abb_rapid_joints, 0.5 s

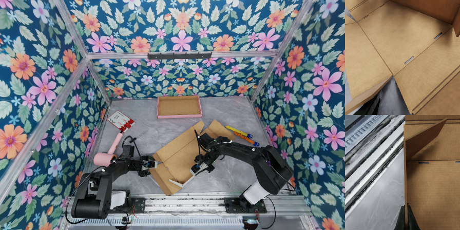R joints 35 93 53 -49 -41 -92, 145 -69 59, -41 52 -75, 78 62 0, 4. L joints -2 74 19 -15 55 85, 192 163 38, 15 -82 -56, -97 0 -25, 61. Camera -107 50 910, 61 1 -79, 0 -100 -2
T_ROB_R: MoveAbsJ [34.8,93.2,52.5,-49.0,-41.2,-92.5], vmax, fine, tool0;
T_ROB_R: g_MoveTo 3.7;
T_ROB_L: MoveAbsJ [-2.4,73.7,19.3,-15.1,54.6,84.6], vmax, fine, tool0;
T_ROB_L: g_MoveTo 61.2;

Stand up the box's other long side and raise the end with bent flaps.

T_ROB_R: MoveAbsJ [34.8,94.4,52.5,-47.4,-39.9,-92.2], vmax, fine, tool0;
T_ROB_R: g_MoveTo 0.0;
T_ROB_L: MoveAbsJ [-2.8,71.9,16.2,-1.6,49.2,55.3], vmax, fine, tool0;
T_ROB_L: g_MoveTo 76.7;
